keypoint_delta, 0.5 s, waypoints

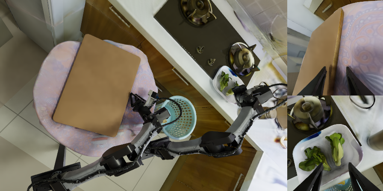R 877 758 74, 53 79 31, 46 4 -89, 57. L 327 940 53, -35 49 80, 74 67 -9, 46. Camera 969, 38 92 5, 93 -38 0

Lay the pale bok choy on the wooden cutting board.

R500501500502500496499499505 L496488496483504494493484502
